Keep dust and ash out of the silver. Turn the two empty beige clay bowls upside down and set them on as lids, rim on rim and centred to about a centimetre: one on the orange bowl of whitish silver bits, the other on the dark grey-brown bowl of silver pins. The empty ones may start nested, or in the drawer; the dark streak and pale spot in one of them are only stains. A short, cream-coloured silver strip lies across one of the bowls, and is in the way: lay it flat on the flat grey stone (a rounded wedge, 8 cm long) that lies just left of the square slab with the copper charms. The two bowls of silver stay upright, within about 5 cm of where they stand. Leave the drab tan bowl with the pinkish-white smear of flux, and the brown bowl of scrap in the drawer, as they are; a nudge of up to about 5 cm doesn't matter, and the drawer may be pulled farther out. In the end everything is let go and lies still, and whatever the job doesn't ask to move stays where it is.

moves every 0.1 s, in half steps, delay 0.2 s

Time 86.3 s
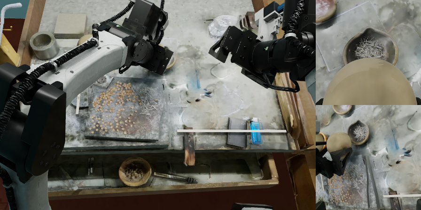C563 R546615342466579550586548484094 L507651374528581551589498455086

L517528529
L514522527
L514520523
L510514517
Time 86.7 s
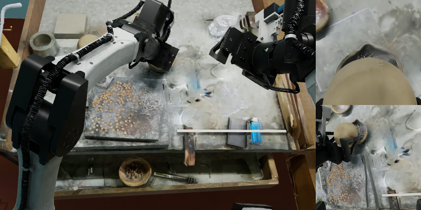C563 R546615342466580550586547483094 L511656380528582550589498455086

L507514511
L503514508
L503516508
L505518510
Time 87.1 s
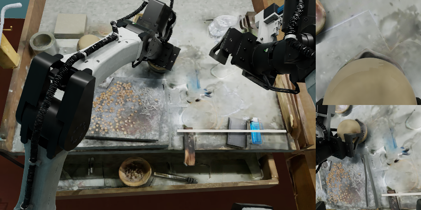C563 R546615342466580550587547483094 L512659381527582550589498455086

L505514512
L505512512
L505508514
L507502513506500496490
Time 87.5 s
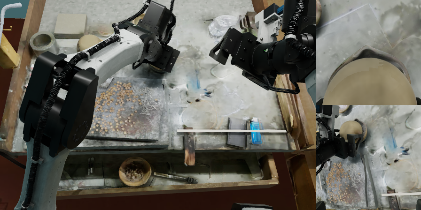C563 R546615342466580550587547483094 L512662381526584548589498455086

L505500512506500496490
L505500510
L505500510
L505500510
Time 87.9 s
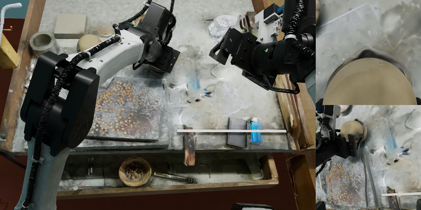C563 R546615342466580550587547483094 L512662382527583549589498455086

L505500510
L503502508
L503504506
L502504504
L500504502
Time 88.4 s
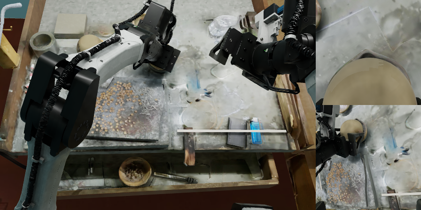C563 R546615342466580550587547483094 L512662382527582550589498455086

L500506500
L500506498
L498506498
L498508498
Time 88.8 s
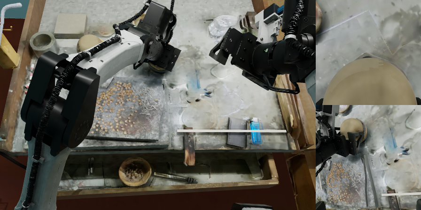C563 R546615342466580550587547483094 L513661383528581551589498455086

L498506498
L498506498
L498506498
L498506498
L498506498
L498506498
L498506498
L498506498
L498506498
L498506496
L498506496
L498506496
L498504498
L500504496
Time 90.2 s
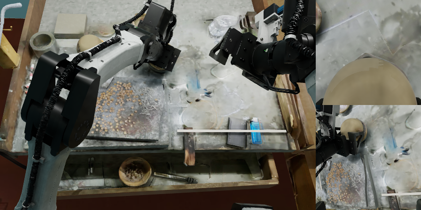C563 R546615342466580550587547483094 L513662383528581551589498455086

L498504496498500502514
L498504496498500502509
L498504498498500502507
L498504496
L497504494
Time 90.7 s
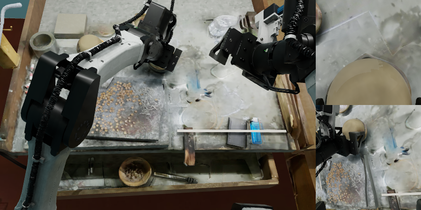C563 R546615342466580550587547483094 L513662383528581551589498455093

L497504494
L496496494
L495486492
L488460479
L481434466
L471402446
L462370427
L464364431
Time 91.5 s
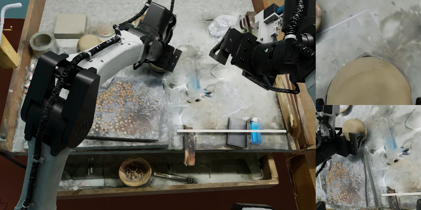C563 R546615342466580550587547483094 L512660381527582550589498455093

L469382438
L476430454
L478472460490500505500
L483488465490500505500
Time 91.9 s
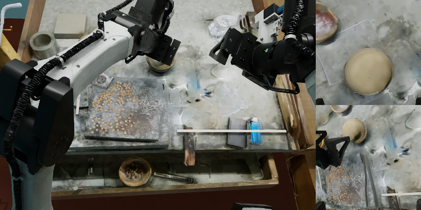C563 R546615342466580550587547483094 L509642376529579554589498455093

L485486469492500503500
L486484473494500503500
L486482473494500503500
L486480475494500503500
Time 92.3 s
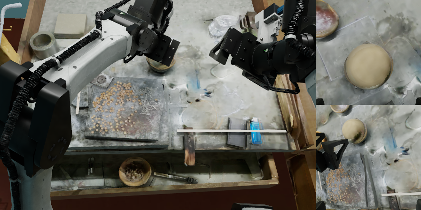C563 R546615342466580550587547483094 L508643375529580552589498455093

L486480475494500503500
L486480475
L488480475
L488480475
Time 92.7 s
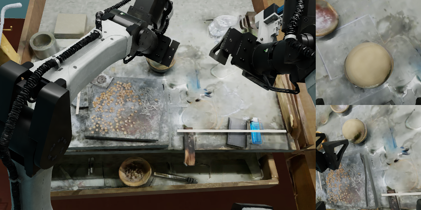C563 R546615342466580550587547483094 L508644375528581552589498455093

L488478475
L488480475
L488480475
L488480475
L488480475
L488478475
L488478479
L493476485
L495482488
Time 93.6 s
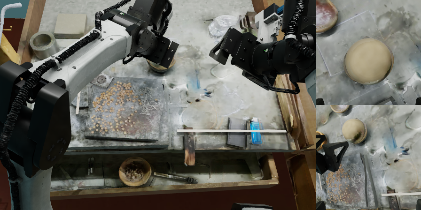C563 R546615342466580550587547483094 L507643373528582550589498455093

L495484490
L495484490
L497484490
L497484490
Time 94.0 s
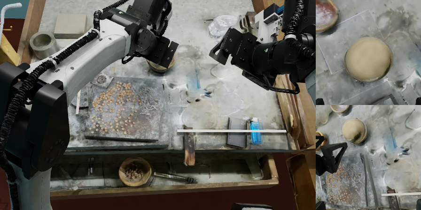C563 R546615342466580550587547483094 L507643373527582550589498455093

L495484492
L495482492
L495484492
L497484492
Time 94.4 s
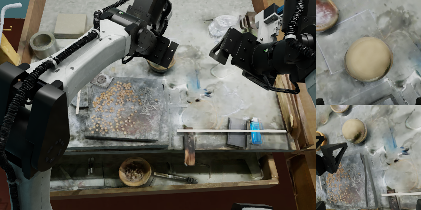C563 R546615342466580550587547483094 L507643373527582550589498455093

L497484492
L497482492
L497482492
L497484492
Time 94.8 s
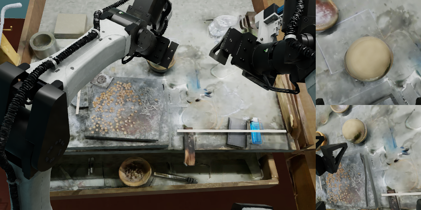C563 R546615342466580550587547483094 L507643373527582550589498455093

L497482492
L497482492
L495482492
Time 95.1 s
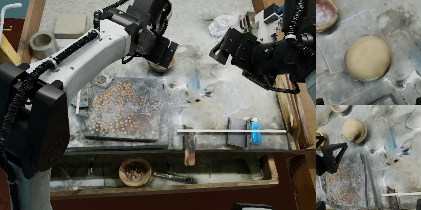C563 R546615342466580550587547483094 L507643373527582550589498455093

done
